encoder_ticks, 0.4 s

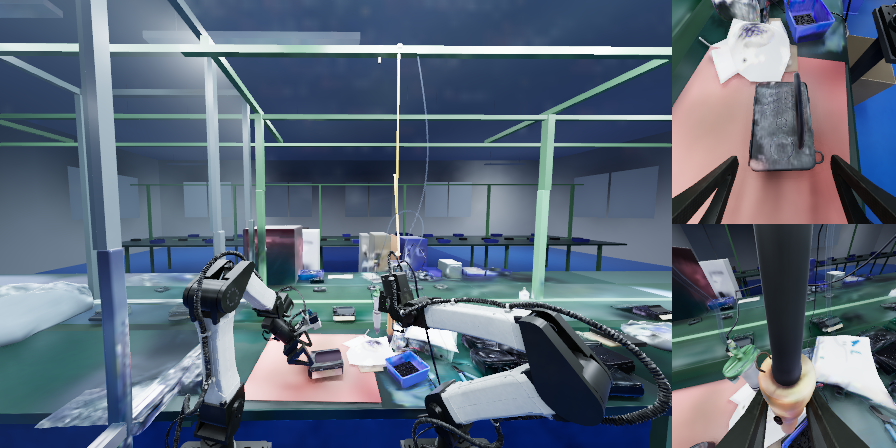R joints 32 46 32 -6 41 19, 296 -208 249, 95 -19 -25, -22 -97 -10, 34. L joints -12 87 44 -29 42 62, 258 90 79, 9 -71 -70, -99 -14 1, 93. Camera -417 4 562, 100 -1 -6, -1 -100 0
2407,2575,2416,1985,2515,2261,34,1914,3034,2547,1720,2531,2758,93

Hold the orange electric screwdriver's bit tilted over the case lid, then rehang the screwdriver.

2299,2629,2317,2162,2409,2164,0,1915,3073,2517,1795,2530,2759,94
